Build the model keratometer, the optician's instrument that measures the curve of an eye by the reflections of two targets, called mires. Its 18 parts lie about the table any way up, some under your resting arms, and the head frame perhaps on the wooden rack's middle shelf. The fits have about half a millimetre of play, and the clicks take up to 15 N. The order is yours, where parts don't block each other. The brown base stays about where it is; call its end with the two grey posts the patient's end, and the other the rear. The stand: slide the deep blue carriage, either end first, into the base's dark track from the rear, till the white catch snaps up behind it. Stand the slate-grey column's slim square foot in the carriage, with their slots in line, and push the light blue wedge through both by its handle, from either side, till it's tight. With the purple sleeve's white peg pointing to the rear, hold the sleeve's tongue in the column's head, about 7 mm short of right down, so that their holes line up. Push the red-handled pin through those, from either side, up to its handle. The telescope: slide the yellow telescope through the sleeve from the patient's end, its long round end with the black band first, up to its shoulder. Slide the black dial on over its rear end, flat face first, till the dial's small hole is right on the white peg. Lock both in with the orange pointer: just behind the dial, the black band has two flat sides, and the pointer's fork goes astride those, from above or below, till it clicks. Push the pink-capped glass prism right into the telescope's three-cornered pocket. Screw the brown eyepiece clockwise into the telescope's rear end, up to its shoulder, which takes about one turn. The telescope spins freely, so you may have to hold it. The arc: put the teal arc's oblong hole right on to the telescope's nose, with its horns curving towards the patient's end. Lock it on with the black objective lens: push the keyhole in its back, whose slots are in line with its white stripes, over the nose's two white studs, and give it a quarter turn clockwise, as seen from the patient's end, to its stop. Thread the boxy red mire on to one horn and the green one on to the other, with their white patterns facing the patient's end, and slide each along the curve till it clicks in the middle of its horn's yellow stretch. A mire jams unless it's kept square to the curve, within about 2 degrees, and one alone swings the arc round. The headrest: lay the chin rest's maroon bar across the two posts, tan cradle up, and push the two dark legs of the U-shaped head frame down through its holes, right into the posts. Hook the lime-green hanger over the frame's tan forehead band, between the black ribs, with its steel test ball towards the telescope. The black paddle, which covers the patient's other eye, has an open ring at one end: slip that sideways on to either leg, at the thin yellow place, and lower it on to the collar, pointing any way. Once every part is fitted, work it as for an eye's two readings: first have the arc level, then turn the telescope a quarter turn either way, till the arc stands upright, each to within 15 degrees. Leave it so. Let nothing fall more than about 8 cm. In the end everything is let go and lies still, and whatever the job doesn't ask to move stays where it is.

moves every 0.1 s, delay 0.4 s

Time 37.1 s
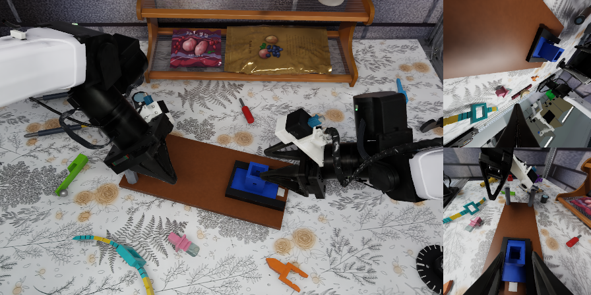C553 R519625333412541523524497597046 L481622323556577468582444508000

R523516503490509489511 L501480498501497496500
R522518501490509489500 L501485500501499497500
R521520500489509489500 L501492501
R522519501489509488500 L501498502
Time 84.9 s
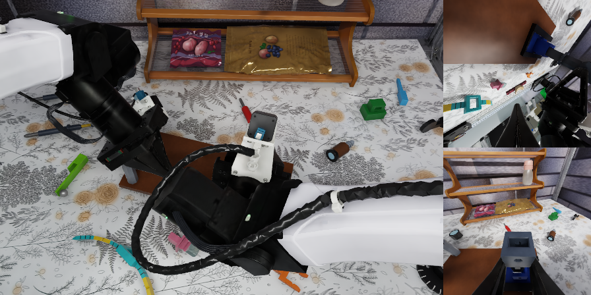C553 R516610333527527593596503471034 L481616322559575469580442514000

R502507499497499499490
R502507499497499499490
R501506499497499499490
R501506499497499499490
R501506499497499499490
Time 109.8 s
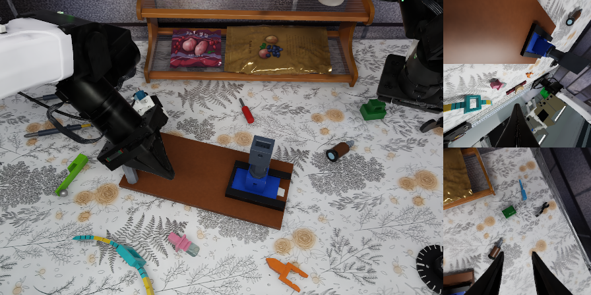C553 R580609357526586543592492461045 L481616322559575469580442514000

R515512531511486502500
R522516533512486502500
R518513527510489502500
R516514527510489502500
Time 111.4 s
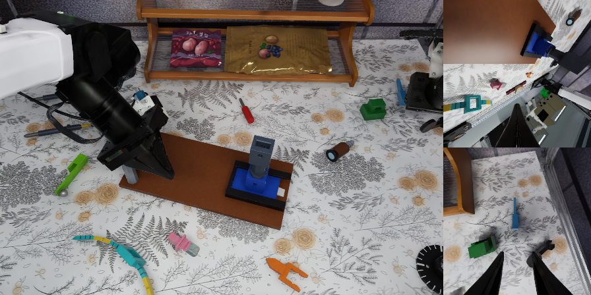C553 R602630376515581557598497479045 L481616322559575469580442514000

R499497513507495501500
R498495511507495502500
R498494511506496502500
R498495510506496502500
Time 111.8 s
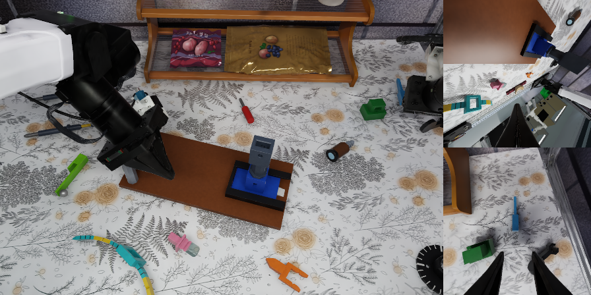C553 R603633377514581556598497479045 L481616322559575469580442514000

R498495510506496502500
R499495509506496501500
R499497507504497501500
R499499504502498500500
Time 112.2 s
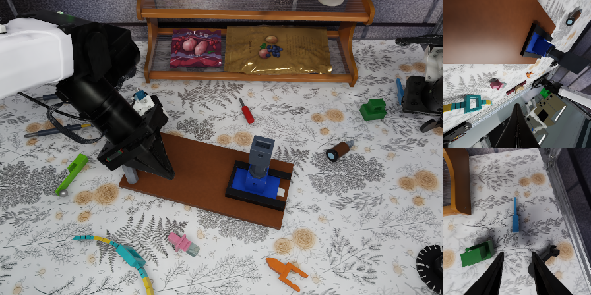C553 R603634378514581557598498480045 L481616322559575469580442514000

R499501501
R499502499
R499501498
R500501498
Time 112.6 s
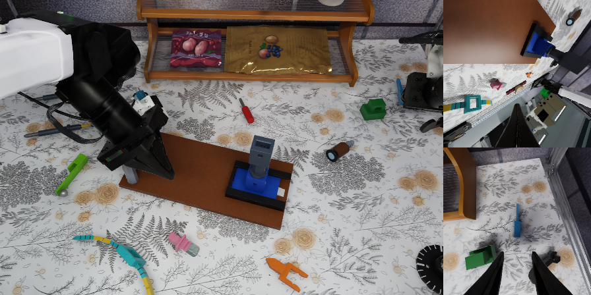C553 R603632380511578561598499482045 L481616322559575469580442514000

R500501498
R500501498
R500501498
R500501498
R500501498
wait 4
R501506506504500498500
R502511514507501496500
R502518514507501495500
R503520514505501496500
R501516511504500497500
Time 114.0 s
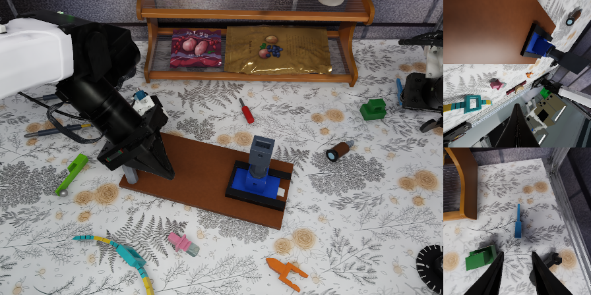C553 R602633380511578562599500483045 L481616322559575469580442514000

R502509513504500498500
R502506514504500498500
R502505514504500498500
R502505513503500499500
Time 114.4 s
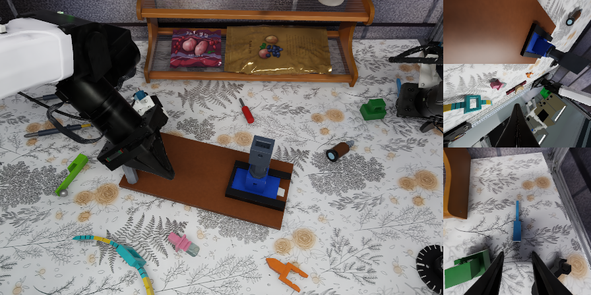C553 R603640381513576563598498483045 L481616322559575469580442514000

R502503514
R502500516503500499500
R502502515
R501503512
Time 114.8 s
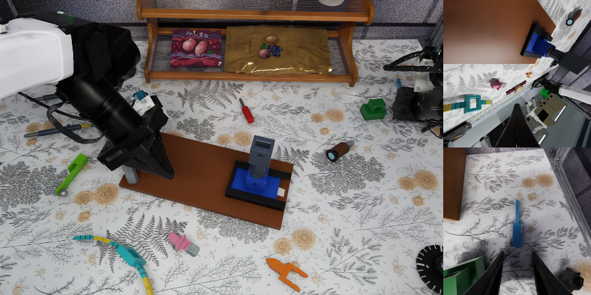C553 R603644383514576564598497482045 L481616322559575469580442514000

R501503508
R500503506
R500503505
R500503505
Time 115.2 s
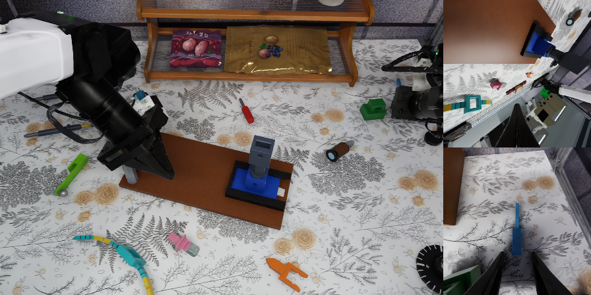C553 R604644386514574565598497482045 L481616322559575469580442514000

R500503505
R500503503
R499503501
R499503499
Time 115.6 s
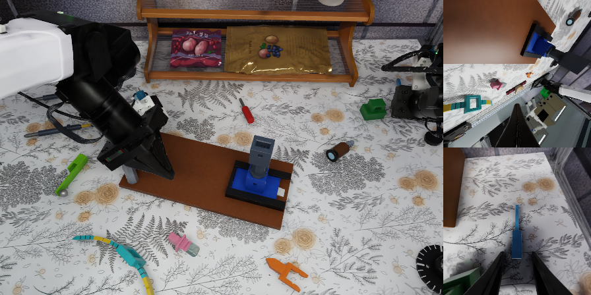C553 R604644386514574566598497482045 L481616322559575469580442514000

R499503499499500500460
R499503498499500500460
R501503498499501500477
R501502497499501500488
